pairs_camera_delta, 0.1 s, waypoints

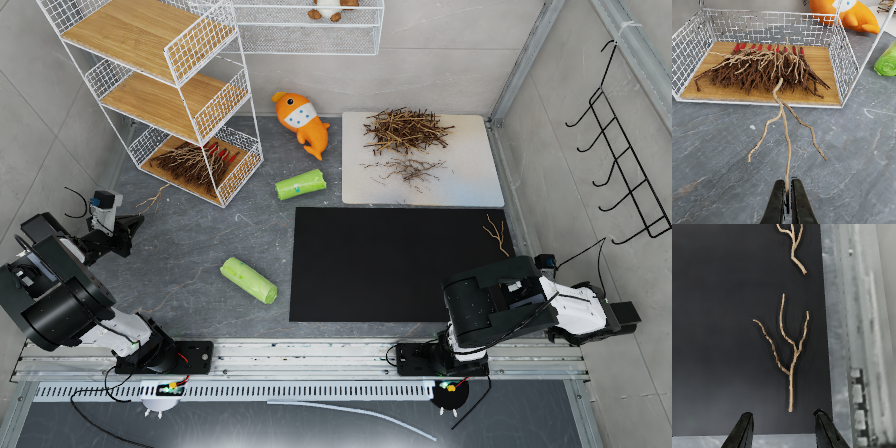R 422 171 860, -1 -7 100, 100 3 2, 37. L -467 -10 903, 40 -48 78, 90 38 -23, 4. Camera 891, 3 -51 -86

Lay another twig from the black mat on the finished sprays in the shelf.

R: position x=+6 y=+13 z=+33 rotation rx=-0.2 ry=+0.3 rz=+0.0 grip=+1 | L: position x=+20 y=-59 z=+45 rotation rx=+0.1 ry=-0.3 rz=+0.8 grip=-4
